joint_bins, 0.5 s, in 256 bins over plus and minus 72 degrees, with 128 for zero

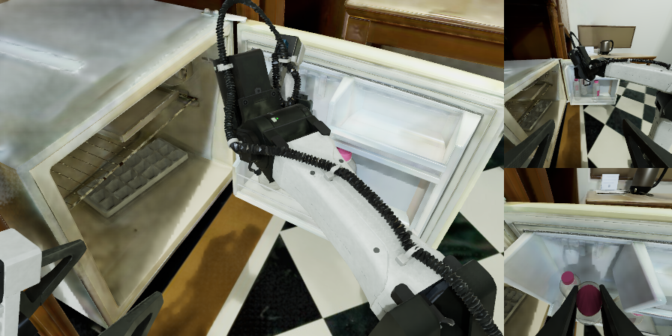R joints 37 99 104 -35 49 22, 442 6 386, 91 -27 -32, -27 -96 3, 29. L joints -24 18 84 -68 1 0, 52 141 454, 91 -42 -4, -42 -91 0, 91. Camera -99 -4 744, 72 11 -69, 14 -99 0

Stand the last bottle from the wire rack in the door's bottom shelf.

128 128 127 128 128 127 50 128 128 128 128 128 128 249
